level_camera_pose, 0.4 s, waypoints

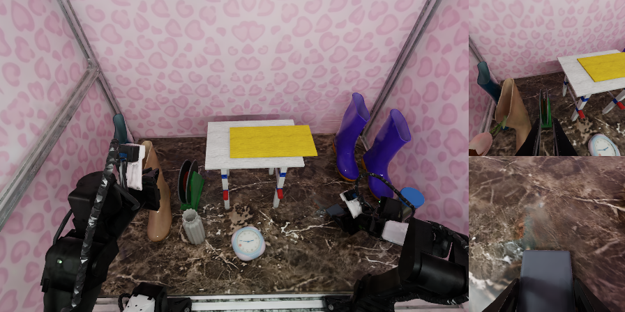R 382 865 425, -37 68 64, 88 3 48, 59. L -206 476 345, 18 34 92, 98 1 -19, 15. Camera 892, -2 77 64, 100 2 0
R596716356463568564588503548059 L449619336518534592598501481015

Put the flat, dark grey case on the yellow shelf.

R581679339479570569596502527019
